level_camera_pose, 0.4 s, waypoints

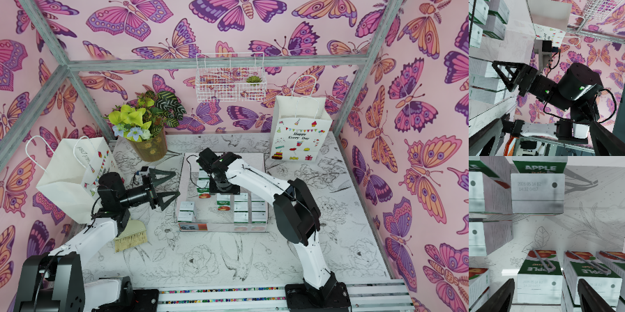R -39 809 481, 0 96 28, 100 0 0, 63. L -202 684 428, 91 9 42, 1 -98 18, 91. Camera 919, -1 78 62, 100 1 0
R490702370500596528600500500063 L450671357591509542501402518091

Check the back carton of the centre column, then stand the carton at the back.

R489701367495597525600505501063 L450671357591509542501402518092
